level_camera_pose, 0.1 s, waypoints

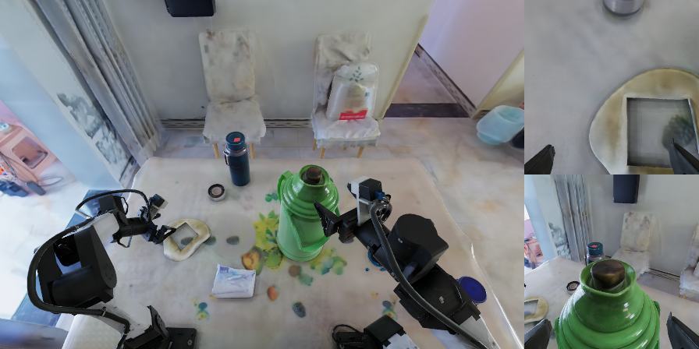R 157 466 313, -46 11 88, 89 0 46, 92. L -371 782 423, 47 73 49, 75 -4 -66, 91. Camera 843, -2 77 64, 100 2 0
R539617328454511588589500546092 L407696356547573549575496434091

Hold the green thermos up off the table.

R539617328455512588589501545092 L408696355548573548575494434092
